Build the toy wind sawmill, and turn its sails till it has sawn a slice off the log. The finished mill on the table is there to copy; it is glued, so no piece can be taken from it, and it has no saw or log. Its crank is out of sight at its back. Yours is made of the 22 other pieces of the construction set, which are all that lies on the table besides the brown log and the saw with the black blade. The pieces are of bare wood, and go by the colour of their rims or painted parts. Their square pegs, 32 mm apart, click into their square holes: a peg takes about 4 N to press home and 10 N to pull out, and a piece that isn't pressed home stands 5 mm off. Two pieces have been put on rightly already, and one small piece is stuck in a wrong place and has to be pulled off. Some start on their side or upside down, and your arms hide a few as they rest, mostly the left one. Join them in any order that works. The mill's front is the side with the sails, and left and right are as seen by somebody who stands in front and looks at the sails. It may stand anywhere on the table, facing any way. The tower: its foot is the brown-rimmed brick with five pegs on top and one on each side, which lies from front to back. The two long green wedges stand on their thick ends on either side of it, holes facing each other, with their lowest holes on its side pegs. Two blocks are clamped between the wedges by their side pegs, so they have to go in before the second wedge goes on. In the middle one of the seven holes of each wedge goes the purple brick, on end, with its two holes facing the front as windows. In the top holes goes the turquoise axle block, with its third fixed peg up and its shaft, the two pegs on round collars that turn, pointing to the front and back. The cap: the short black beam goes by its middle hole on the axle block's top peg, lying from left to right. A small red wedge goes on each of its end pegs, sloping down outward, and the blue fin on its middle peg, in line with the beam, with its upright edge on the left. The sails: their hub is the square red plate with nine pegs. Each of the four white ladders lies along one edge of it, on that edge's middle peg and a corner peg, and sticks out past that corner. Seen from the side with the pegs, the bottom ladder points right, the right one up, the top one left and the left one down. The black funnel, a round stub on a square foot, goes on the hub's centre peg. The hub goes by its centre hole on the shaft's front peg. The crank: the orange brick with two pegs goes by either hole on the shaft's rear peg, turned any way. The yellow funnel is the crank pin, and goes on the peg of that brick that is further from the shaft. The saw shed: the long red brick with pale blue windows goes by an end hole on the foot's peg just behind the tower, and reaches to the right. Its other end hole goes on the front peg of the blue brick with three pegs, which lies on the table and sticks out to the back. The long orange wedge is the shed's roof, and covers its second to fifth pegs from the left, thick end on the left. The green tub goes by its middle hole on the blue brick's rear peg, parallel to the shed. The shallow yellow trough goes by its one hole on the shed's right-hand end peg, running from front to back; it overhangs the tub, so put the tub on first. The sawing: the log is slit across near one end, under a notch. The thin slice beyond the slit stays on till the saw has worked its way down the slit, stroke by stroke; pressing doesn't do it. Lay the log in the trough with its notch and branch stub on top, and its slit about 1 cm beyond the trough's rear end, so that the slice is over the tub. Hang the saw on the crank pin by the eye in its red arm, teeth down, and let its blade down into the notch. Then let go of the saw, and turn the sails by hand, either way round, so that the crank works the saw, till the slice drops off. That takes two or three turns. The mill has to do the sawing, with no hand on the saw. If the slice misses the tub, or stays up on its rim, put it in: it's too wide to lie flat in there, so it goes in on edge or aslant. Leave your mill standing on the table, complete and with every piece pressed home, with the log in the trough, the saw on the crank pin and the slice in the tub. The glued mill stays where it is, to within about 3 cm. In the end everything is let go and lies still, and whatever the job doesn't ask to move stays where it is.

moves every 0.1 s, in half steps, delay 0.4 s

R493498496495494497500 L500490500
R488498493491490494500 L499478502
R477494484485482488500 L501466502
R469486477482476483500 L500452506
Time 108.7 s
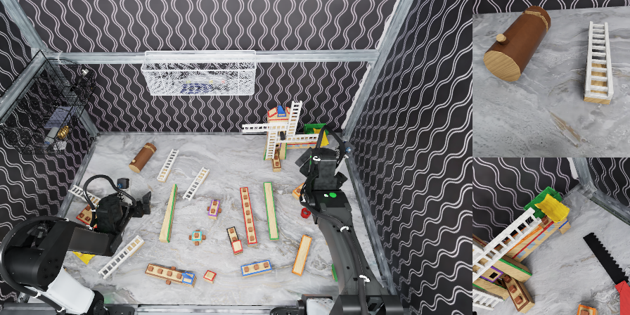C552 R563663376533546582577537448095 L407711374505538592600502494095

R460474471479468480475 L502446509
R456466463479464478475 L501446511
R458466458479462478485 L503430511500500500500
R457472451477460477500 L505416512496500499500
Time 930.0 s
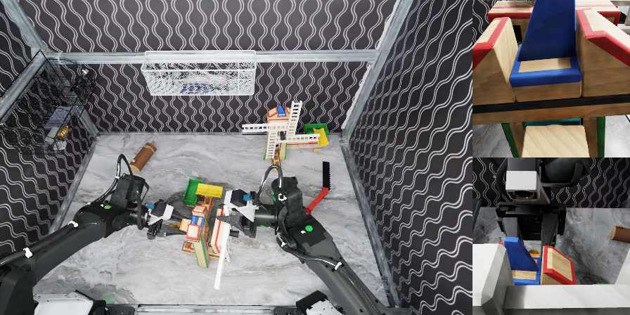C552 R487658326405524521518488598030 L463678327596525486483510402031

R494510507
R495510505
R495510505
R495510505
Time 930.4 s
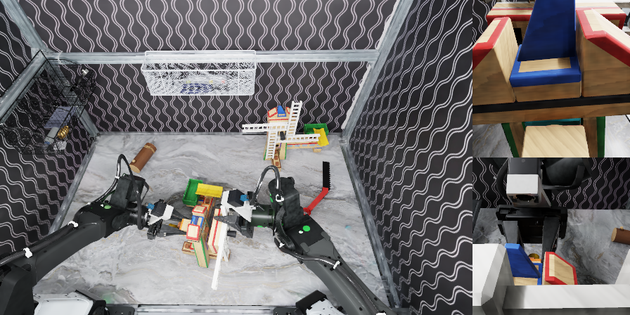C552 R485658326405524521518488598030 L463678327596525486483510402031

R495510503
R497508503
R499506502
R500506500
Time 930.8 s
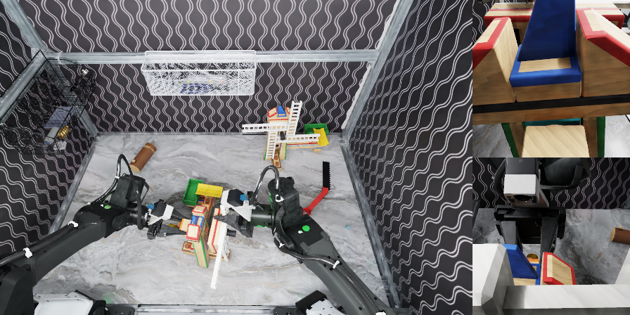C552 R485658327405524521519488597030 L463678327596525486483510402031

R500506500
R501506498
R501506498
R501506498
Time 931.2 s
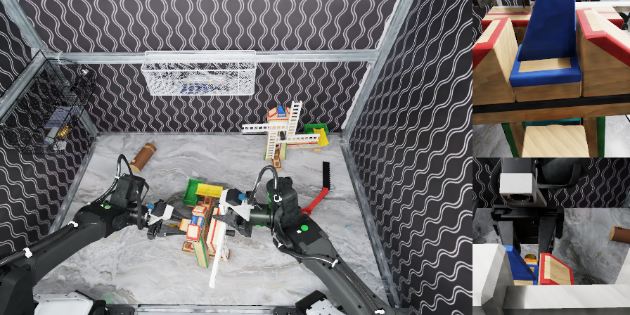C552 R484658327405524522519488597030 L463678327596525486483510402031

R501506498
R501506498
R501504498
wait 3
R498498499
R496498501
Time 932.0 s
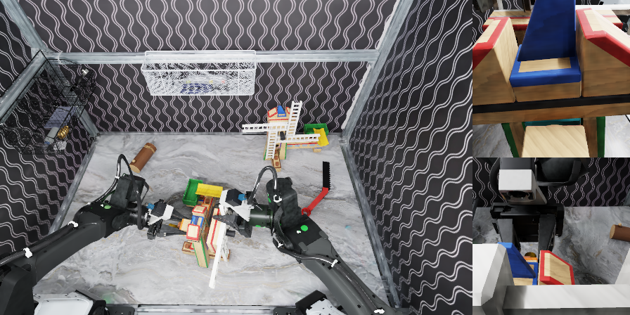C552 R484659327406525522520489597030 L463678327596525486483510402031

R496498501
R495496503
R495496503
R495494505
R493494504
R494492507
R494492507
R494490507
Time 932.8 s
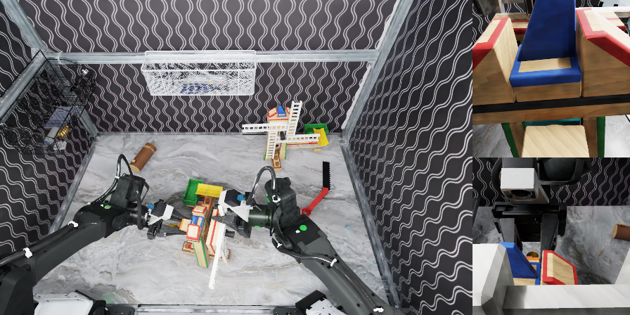C552 R484659327405525521519489598030 L463678327596525486483510402031

R494490507
R494490507
R494488507
R494488507
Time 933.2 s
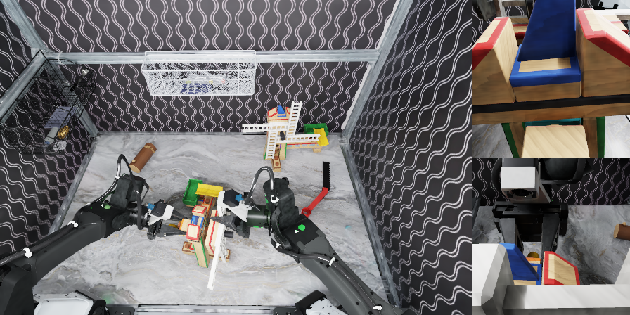C552 R483660327405525521518489598030 L463678327596525486483510402031

R494488507
R494488507
R492488506
R492490506
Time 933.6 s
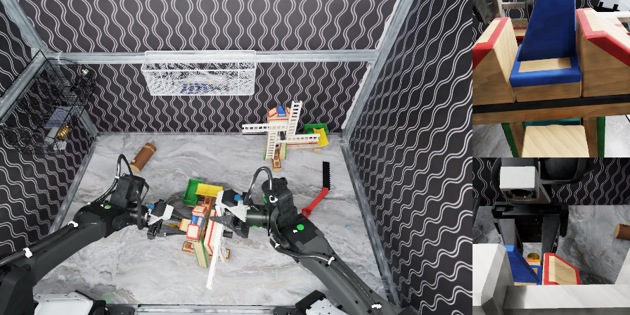C552 R482660327406525521518490598030 L463678327596525486483510402031

R490490506
R488490505
R488490505
R490488506
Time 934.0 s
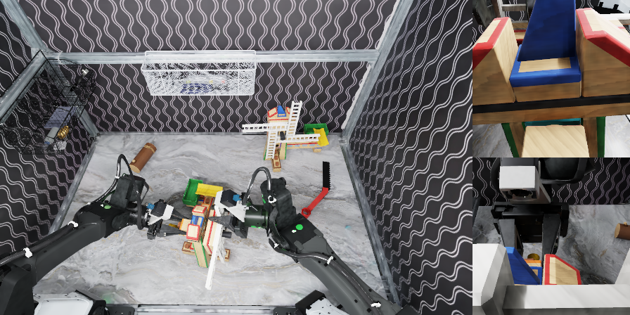C552 R482660327406526521519490598030 L463678327596525486483510402031

R493488504
R493488504
R493488504
R493488504
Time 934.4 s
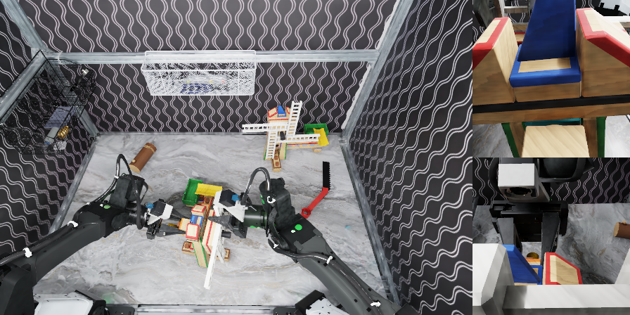C552 R481661327406526522519490598030 L463678327596525486484509402031

R493486504505498503490
R493486504505498503490
R493486504505498503490
R493486502505498503490
R493486502505498503490
R493486502505498503490
R493486502505498503490
R495490503503498503490
R498496501502500501490
R500498500
R504500499500500500490
R506490502501498502490
R509482505505498503490
R514482502505498503490
R517482498505496503490
R522480496505496503490
R526482495505496503490
R527482493506498502490
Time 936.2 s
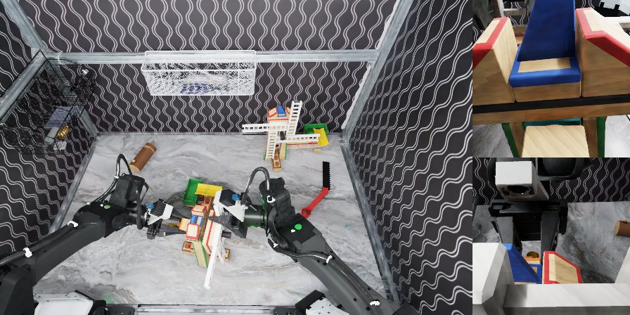C552 R481661328406527521520491598030 L463678327596525486483510402031

R526486488
R527490484
R528494487
R524498488
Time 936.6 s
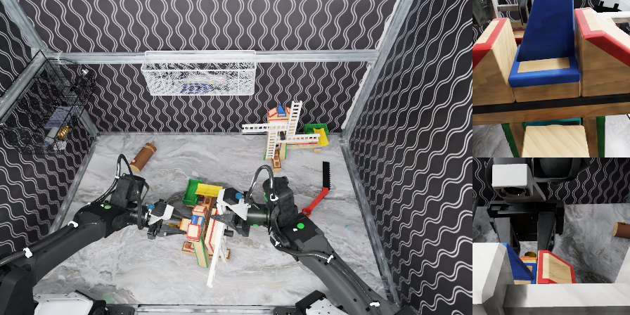C552 R483660328406525521520490598030 L463678327596525486483511402031

R516500488
R512500487
R511500489
R511500490
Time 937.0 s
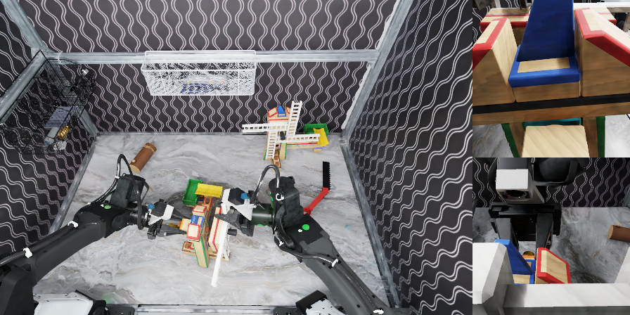C552 R486659328405524522520488597030 L463678327596525486483511402031

R511498490
R508498492
R506498493
R503500497
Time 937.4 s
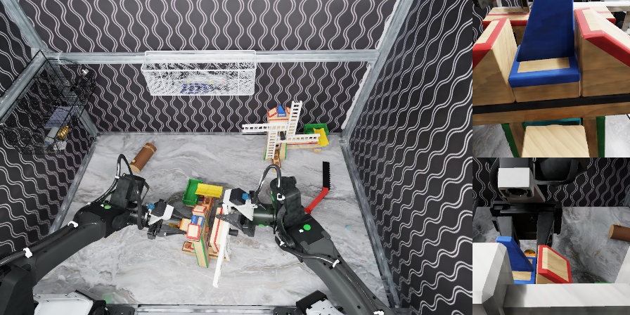C552 R486659328405524522519488597030 L463678327596525486483511402031

hold
hold
hold
hold
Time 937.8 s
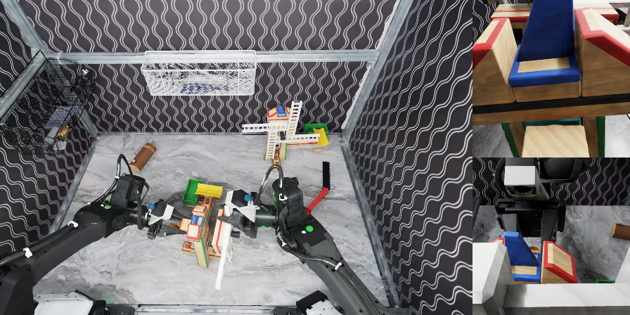C552 R488659327405525521518489598030 L463678327596525486483510402031

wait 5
R495496503501500502490
R493498504503502505490
R486500505503502505490
R482504504501502504490
R482512504
R482516504
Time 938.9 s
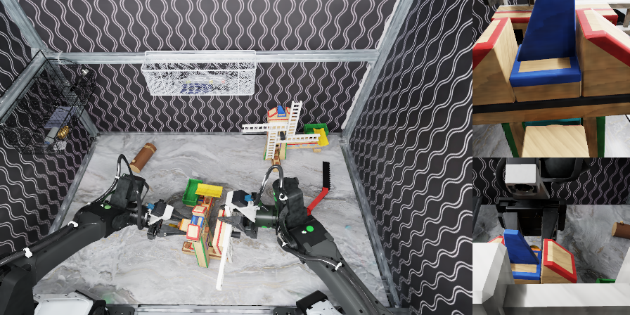C552 R488659326405525521518489598030 L463678327596525486483510402031

R484518506496504499490
R485522508494506498490
R487522509494506498490
R490522508494504498490
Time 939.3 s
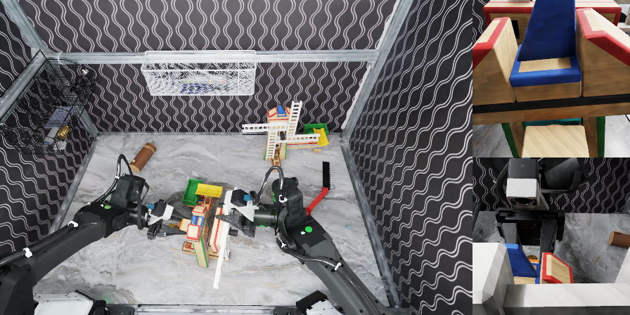C552 R486657326405521521518486597030 L463678327596525486483510402031

R490520508494504498490
R490520506494504498490
R490520506
R492520506
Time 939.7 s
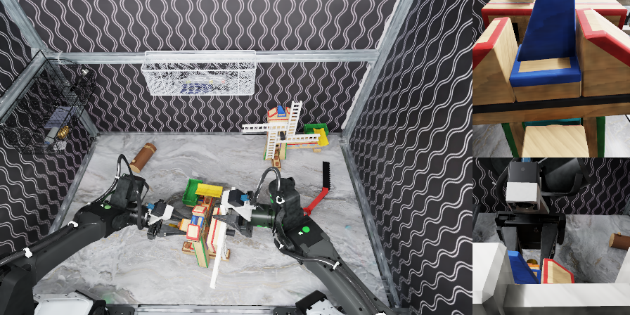C552 R485657327405521521519487597030 L463678327596525486483510402031

R494520507
R495520505
R495520505
R495518505
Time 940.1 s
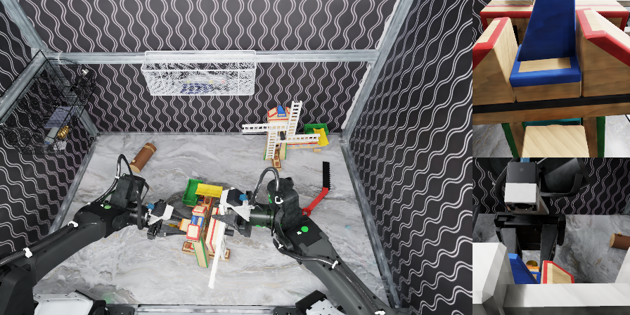C552 R484657327405521521519487597030 L463678327596525486483510402031

R497510503
hold
hold
hold
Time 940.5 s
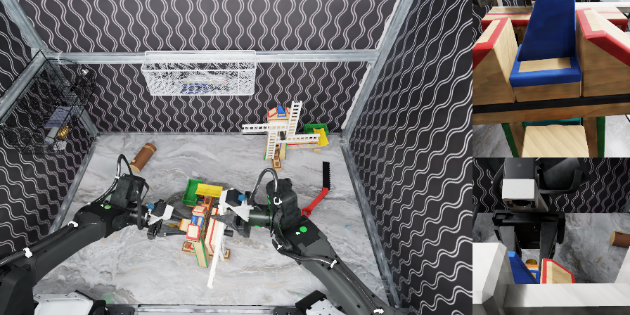C552 R483658327405522522519488597030 L463678327596525486483510402031

hold
hold
R500500500
R498500499
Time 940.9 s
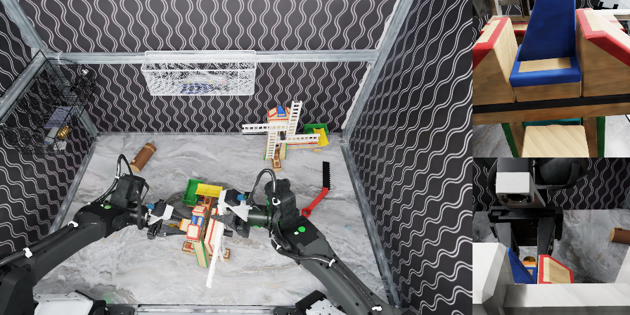C552 R483659328405522523521489597030 L463678327596525486483510402031

R496500501
R496500501
R495500503
R495500503
R495502505
R495500505
R495500505
R495498505
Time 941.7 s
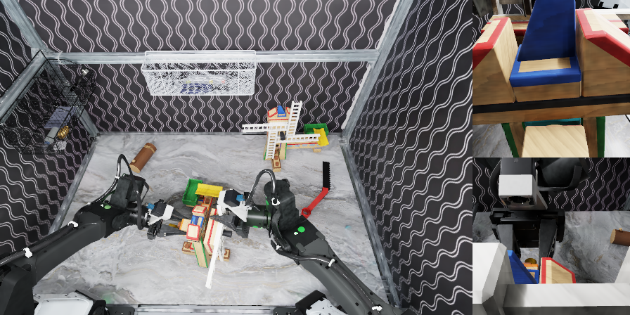C552 R482659327405522522520489597030 L463678327596525486483510402031

R493498504
R491498504
R491498504
R493500504
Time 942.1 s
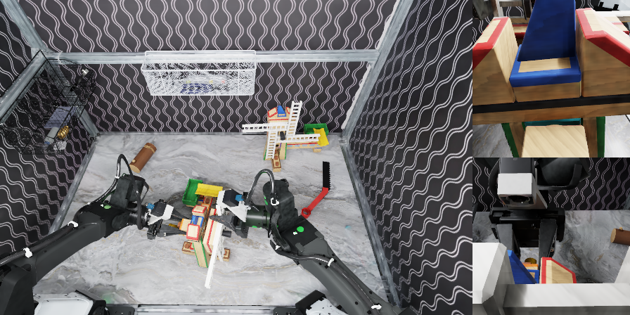C552 R482659328405522522520489597030 L463678327596525486483510402031

R493500502
R493500502
R493500502
R495500503
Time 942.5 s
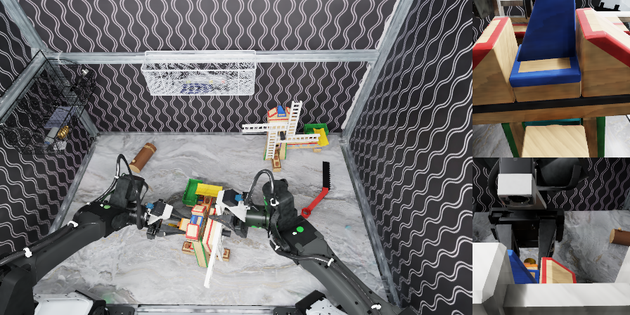C552 R482659328405522523521489597030 L463678327596525486483510402031

R495500503
R495500503
R495500503
R495500503
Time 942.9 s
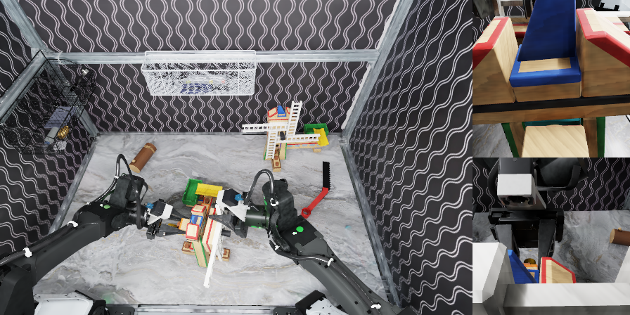C552 R482659328405522523521489597030 L463678327596525486484509402031

R495500503
R495500503
R495500503
R495498503
R495498503
R495496503
R495496503
R495494503502498501490
R497494503
R497492505
R497492505
R497490505
R497490505503498503490
R497488505
R497486505
R497488505
R497488505
R497486505
R497488505
R497488505
R497486505
R497488505
R497486505
R497486505
R497486505
R497486505
R497486505
R497486505
R497486505 L500500500496500499490
R498486506 L500500500494500498490
R498484506 L500500500492500500490
R498484508 L500500500489500501490
R498484508505500503490 L500500500492500500490
R498482508505500503490 L500500500496500499490
R498482508505502503490 L500500500501500498490
R498482508505502503490 L500500500505500497490
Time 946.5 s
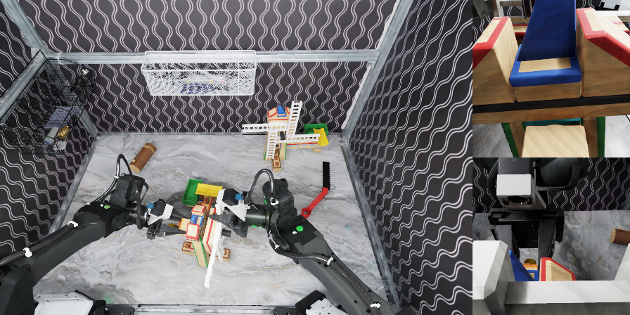C552 R482659328405522522520490597030 L463678327596525486484509402031

R499480510507502504490 L500500500509500496490
R499480510507502504490 L500500500511500497490
R499480510507502504490 L500500500507500498490
R499478510507502504490 L500500500502500501490
R499478510507502504490 L500500500496500501490
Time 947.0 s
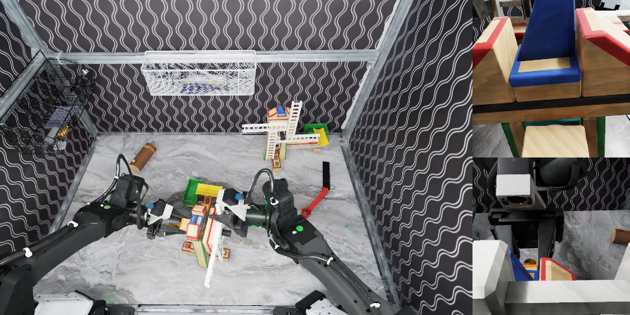C552 R482659328405522522520490597030 L463678327596525486484510402031

R497478510507502504490 L500500500489500501490
R497478510507502504490 L500500500489500501490
R497478510507502504490 L498500499487500503490
R497478510507502504490 L500500500491500502490
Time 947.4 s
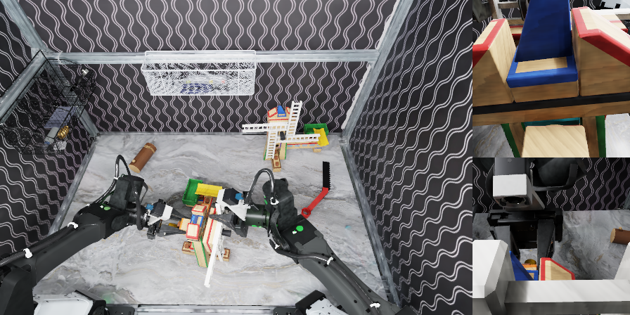C552 R482659328405522522521490597030 L463678327596524487484512402031

R499478510509502505490 L500500500496500501490
R499478510509502505490
R497478510509502505490
R497478510509502505490
R497478510509502505490
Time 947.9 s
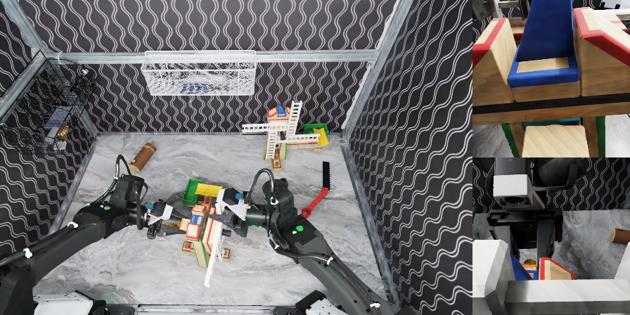C552 R482659328405522522521490597030 L463678327596524487484511402031

R499478510509502505490
R497478510509502505490
R497478510509502505490
R497478510509502505490
R499478510509502505490
R497478510509502505490
R497478510509502505490
R497478510507502504490
R497478510507502504490
R498480508507502504490
R496480507507500504490
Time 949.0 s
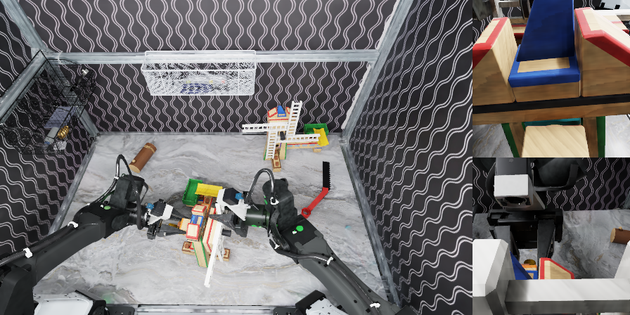C552 R482659328405522523521490597030 L463678327596524487484510402031

R496482507507500504490
R494482507507500504490
R492484506507500504490
R493486504505500503490
R499486504 L496500501
R498488501 L496500501
R498488501503500503490
R496490501
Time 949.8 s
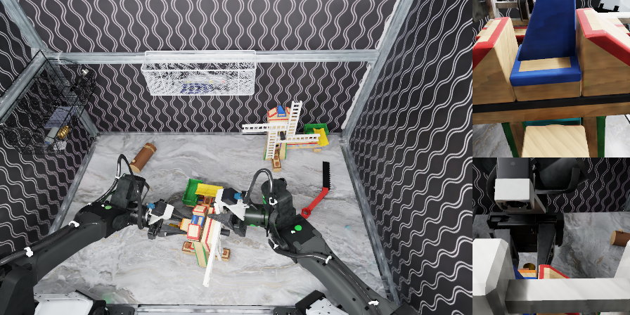C552 R481659328405521522520490597030 L464678327596524486483509402031

R498490501
R498490501
R498490499
R498490499
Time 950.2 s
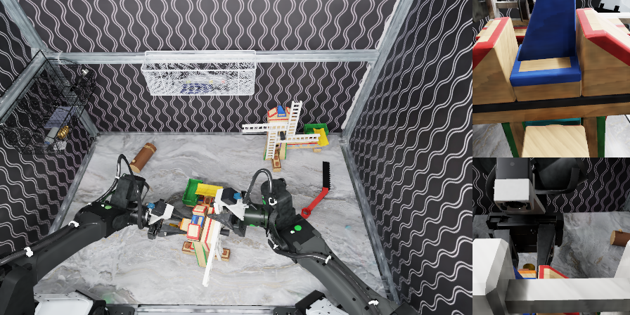C552 R481659329405521523521490597030 L464678327596524486483509402031

R498490499
R500490500
R500490500
R500490500
R500490500
R500492500
R500492500
R500492500
R500492500
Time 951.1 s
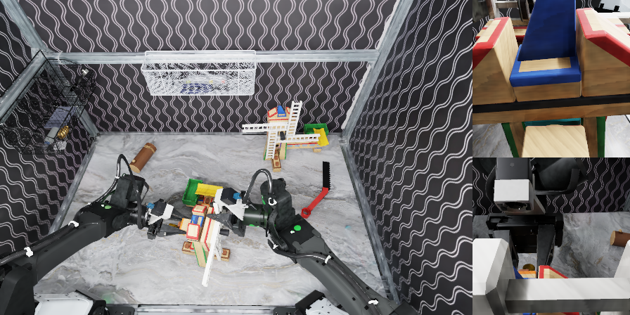C552 R480659329405521523521490597030 L463678327596524486483509402031

R500492500
R500492500
R500492500
R500492500
R500494500
R500494500
R500494500
R500494500
R500494500
R500494500
R498494499
R496492499504498501490 L502498499
R494490500 L503498497501502498490
R492488500505498503490 L505496495
R490486499507498504490 L508494494501504498490
R487484501509498505490 L508494492501506498490
R487482501509498505490 L511492490501506496490
R487482501509498505490 L511492490499506496490
R492482500509498505490 L511492490499506498490
R492482500507498504490 L511492490499506498490
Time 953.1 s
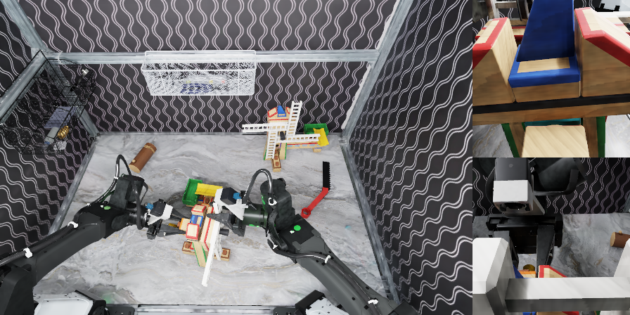C552 R480659329405521522521490597030 L463678327596524487484510402031

R492484500507498504490 L511492490499506498490
R492484500507498504490 L511492490499506498490
R492484500507498504490 L511492490501506498490
R496484501507500504490 L508494492
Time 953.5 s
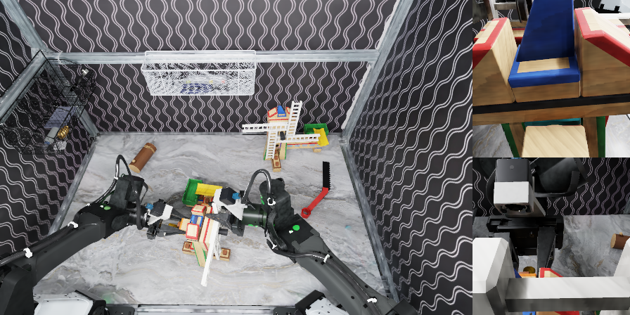C552 R480659329405520522520489597030 L463678327596524486484511402031

R496486501505500503490 L508494494
R496486501505500503490 L508494494
R496486501505500503490 L508494494
R496486501505500503490 L508492492
R496486501505500503490 L508494492
R496486501505500503490 L508494494
R498486501505500503490 L508494494
R496486501505500503490 L508494494
R496486501505500503490 L508494492
R498490501 L505494495
R498494501502500501490 L505496497501502498490
R498496499 L503498497
R500498500 L502498499
R500500500500500500518 L502498499500502500518
R500498500500500500518 L502498499500502500518
R500500500500500500516 L502498499500502500516
R508534502486504490500 L497500505
R512568503474506481500 L495502511
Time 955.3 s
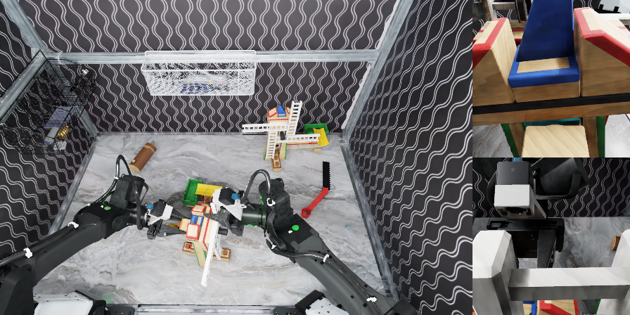C552 R479658328404519522520488597030 L463678327596523486483511402031

R512578503469506477500 L495502509
R512580503469506477500 L498502508
R508576500470504480500 L498502508
R514570495472502480500 L492500508
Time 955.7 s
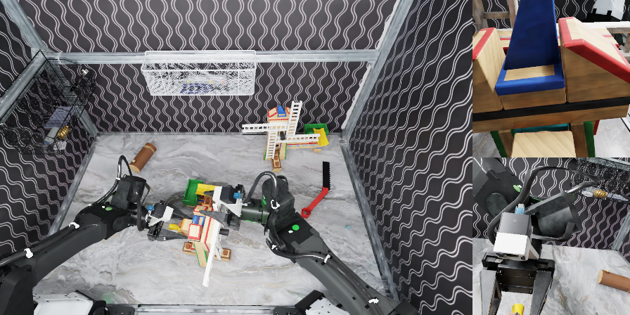C552 R477648328402507521519476595046 L464677325596522483481511402048

R518562494476502483500 L488500507
R522550494479502486500 L484500506
R525538490483500487500 L485502502
R524528486486498490500 L487500501
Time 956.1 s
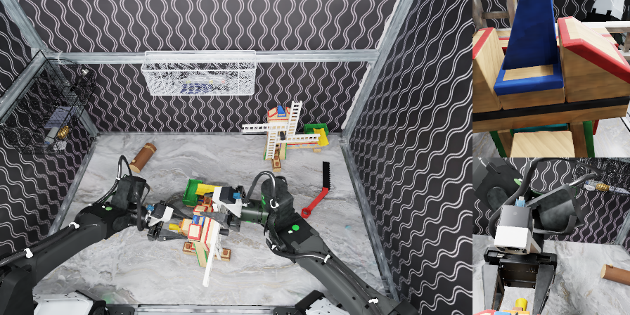C552 R477651328403510521519480596046 L464677325596522483481511402048

R524524481488496491500 L488498499
R524522480488496493500 L488498497
R527524478486496492500 L488498497
R528526479486494492500 L488500497
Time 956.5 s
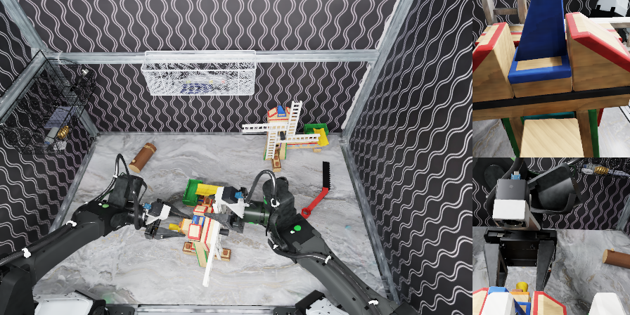C552 R480654329404514523520483596046 L462677327596524485482511402048

R529528477484494491500 L488500497
R533528478484494491500 L488500497
R535524476486496492500 L488500497
R528524479486496492500 L493500496494502498500
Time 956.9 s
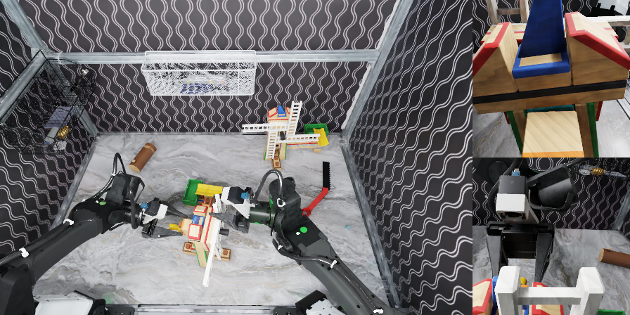C552 R484653329404513524521482596046 L460676327596524486483512402048

R516526477486494492500 L493500496494502498500
R505530481483494493500 L491498495
R503528482483494493500 L489498495
R504526485485496494500 L487498494495504497500
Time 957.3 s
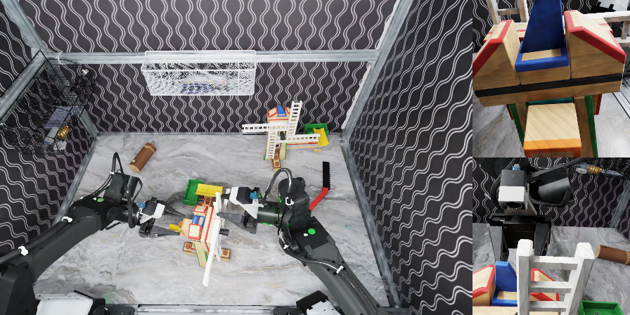C552 R488652328404514525522482596046 L458676327596524486483513402048

R504526485485496494500 L485498494495504497500
R503524488485496494500 L484498498495502497500
R503520490489498495500 L484496498
R502514494490498497500 L484496498
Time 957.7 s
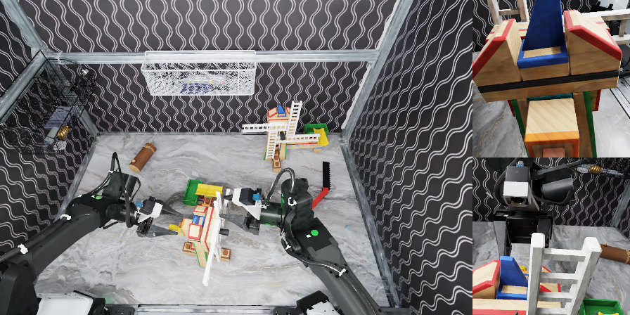C552 R489652327404514524521482596046 L457675328596524486482513402048

R501508496 L486496498494502498500
L491498494494502498500
L496500491492502498500
L501500490492502498500
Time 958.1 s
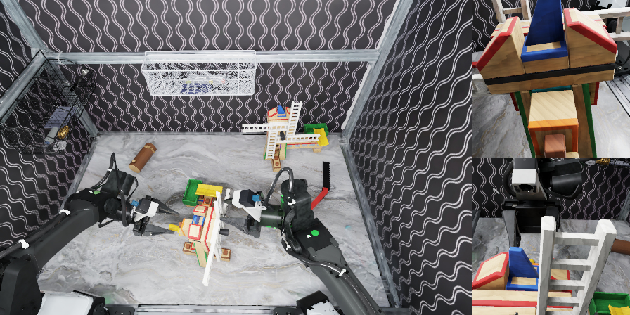C552 R490655326404517521519486597046 L454675328596524486482513402048

L500500494493500496500
L500500494495500497500
L501500496494500498500
L499502496
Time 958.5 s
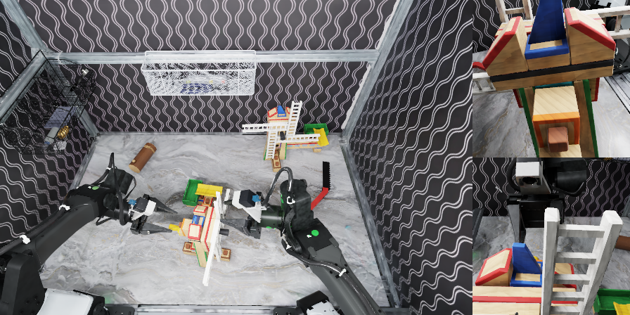C552 R490655325404518521519488598046 L453674329596525486482514403048

L499504496
L499504498
L501504498
L501504498
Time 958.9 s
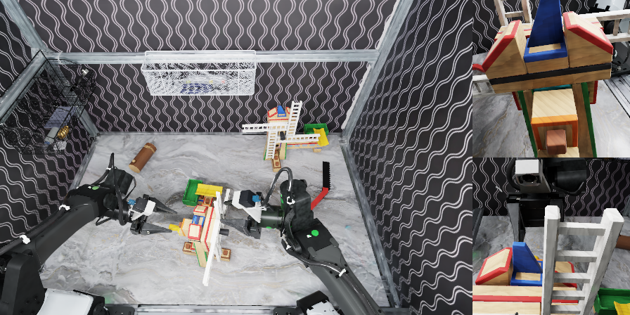C552 R490655325404518521519488598046 L453674329596523485482514403048

L501504498
hold
hold
hold
hold
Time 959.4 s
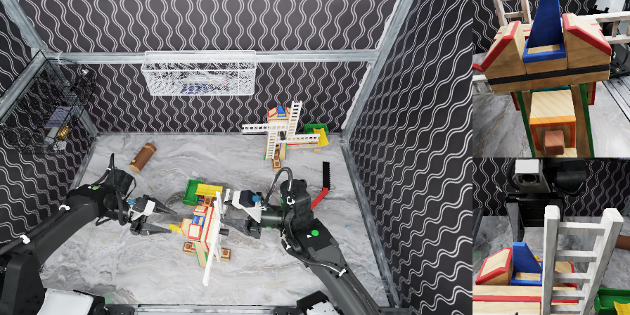C552 R490655325404518521519488598046 L453674328596523485482512402048

hold
L499500520498496506500
L497502541497492512500
L497502565493486517519
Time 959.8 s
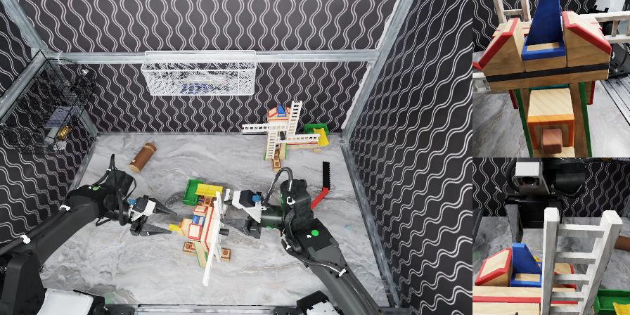C552 R490655325404518521519488597046 L453674328596523485482510402048

L494502585494482523519
L489504596493476527510
L485506602492472531500
L488508575496478524500
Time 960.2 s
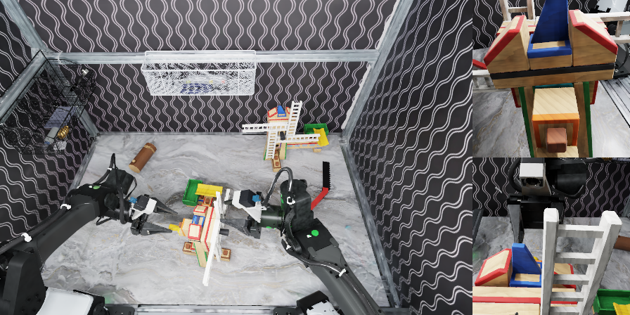C552 R490655325404518521519488597046 L453675329596523485483508402048

L485510579494476523500
L481510586493472525500
L479508594496472524500
L475508601496470524500
